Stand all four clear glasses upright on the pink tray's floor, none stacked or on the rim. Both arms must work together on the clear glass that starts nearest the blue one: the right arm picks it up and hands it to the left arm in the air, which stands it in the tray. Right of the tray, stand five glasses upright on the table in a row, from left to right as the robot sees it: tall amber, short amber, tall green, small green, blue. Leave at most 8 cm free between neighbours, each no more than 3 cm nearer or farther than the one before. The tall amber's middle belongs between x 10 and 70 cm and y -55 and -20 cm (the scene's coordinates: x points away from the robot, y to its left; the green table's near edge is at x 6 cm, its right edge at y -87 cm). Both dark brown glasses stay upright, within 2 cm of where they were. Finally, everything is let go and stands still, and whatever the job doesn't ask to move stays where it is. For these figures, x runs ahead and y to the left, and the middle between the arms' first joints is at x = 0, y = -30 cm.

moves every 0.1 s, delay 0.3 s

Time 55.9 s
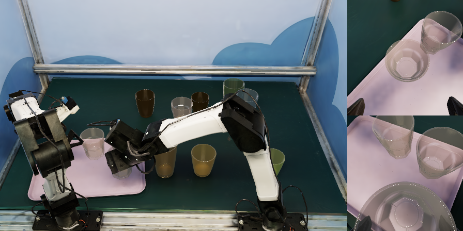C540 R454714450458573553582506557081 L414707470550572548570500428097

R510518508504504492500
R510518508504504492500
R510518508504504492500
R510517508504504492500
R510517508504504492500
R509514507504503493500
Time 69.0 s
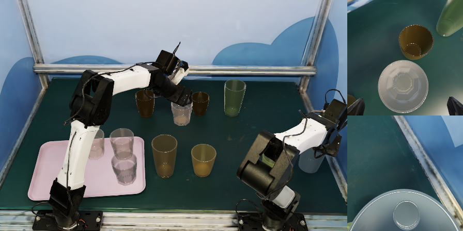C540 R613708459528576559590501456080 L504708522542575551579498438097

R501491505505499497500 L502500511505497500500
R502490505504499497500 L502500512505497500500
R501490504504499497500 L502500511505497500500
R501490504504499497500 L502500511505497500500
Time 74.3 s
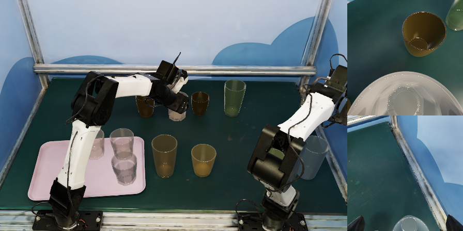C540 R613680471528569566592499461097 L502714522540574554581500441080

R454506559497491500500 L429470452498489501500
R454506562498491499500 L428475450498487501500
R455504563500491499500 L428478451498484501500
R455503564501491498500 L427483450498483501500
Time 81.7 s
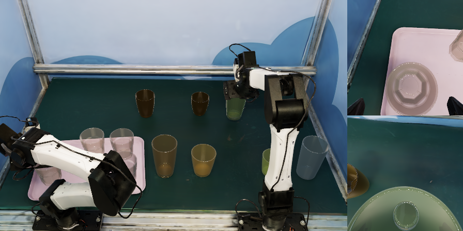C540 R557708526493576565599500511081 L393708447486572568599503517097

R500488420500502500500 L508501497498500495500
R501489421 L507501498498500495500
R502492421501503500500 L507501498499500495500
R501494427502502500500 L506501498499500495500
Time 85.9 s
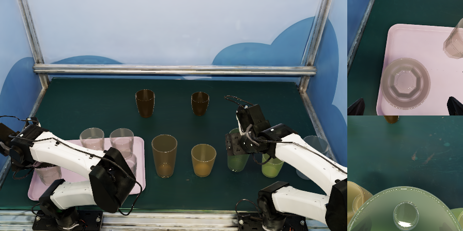C540 R550709461488572568599500516081 L395708446490574566599499516097

R501508500500500500517
R500506500500500500517
R503509496497501498512
R508514491494502496500
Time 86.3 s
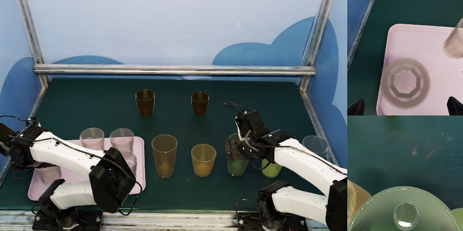C540 R551713460489572568599500516083 L395708446490574566599499516097

R513511482492503495500
R517507473490505494500
R515491465493503495500
R511475462495501497500
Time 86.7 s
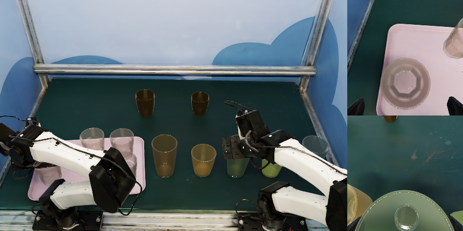C540 R551712461489571570599501515097 L395708446490574566599499516097

R508465466497499498500
R509466472496500497500
R512478479495501495500
R513486484494502494500
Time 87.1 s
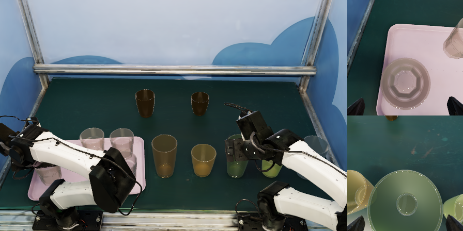C540 R551705453488570570599502516097 L395708446490574566599499516097

R512494489494502494500
R509497491494501494500
R508502493495501494500
R507505494495500494500
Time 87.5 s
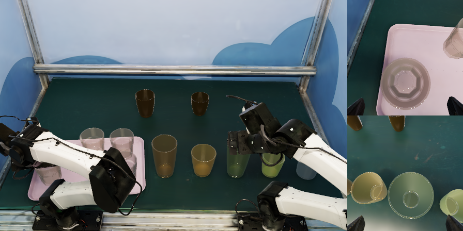C540 R551694449485569571598504517097 L395708446490574566599499516097

R506507494495500494500
R506507495495500495500
R506506495496500495500
R505506496496500495500
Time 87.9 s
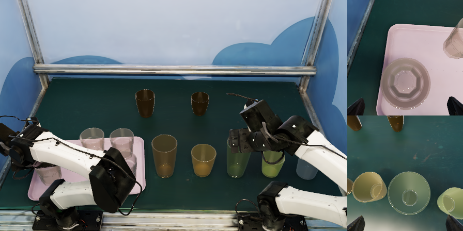C540 R551692448486569571599504516097 L395708446490574566599499516097

R505506495496500495500
R505506496496500495500
R505506496496500495500
R505506496496500495500
R505506496496500495500
R505506496496500495500
R505506496496500495500
R505506496496500495500
R505505496496500496500
R503503497498500497500
R502502498
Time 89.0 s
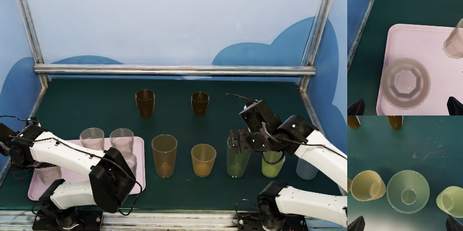C540 R552692448487571570599502516097 L395708446490574566599499516097

R501501499
hold
hold
hold
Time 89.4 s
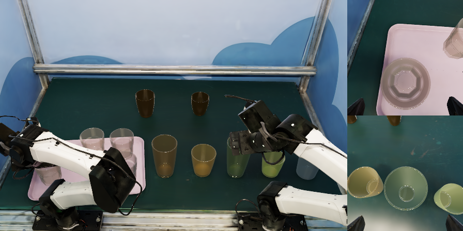C540 R552693447489572568599500516097 L395708446490574566599499516097

hold
hold
hold
hold
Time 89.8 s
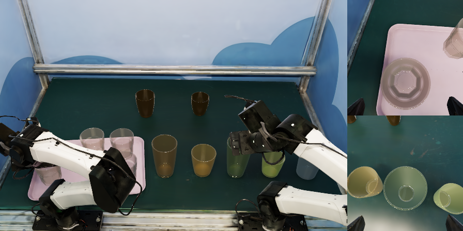C540 R553693447489572568599500516097 L395708446490574566599499516097

hold
hold
hold
hold
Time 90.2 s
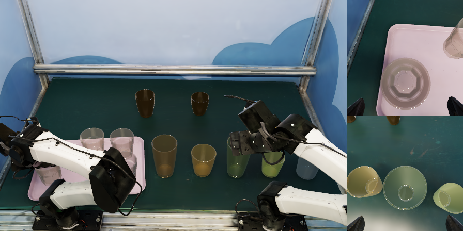C540 R553693447489573568599500516097 L395708446490574566599499516097

hold
hold
hold
hold
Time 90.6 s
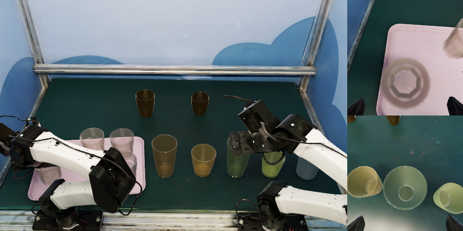C540 R553693447489573568599500516097 L395708446490574566599499516097

done
